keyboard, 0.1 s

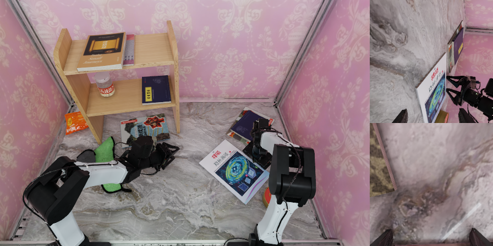R 329 862 489, 19 97 18, 66 1 -75, 74. L -41 785 474, 72 48 51, 38 -88 28, 53. Camera 877, 0 78 63, 100 0 0

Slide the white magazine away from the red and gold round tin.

R> a4 r1 s9 e3
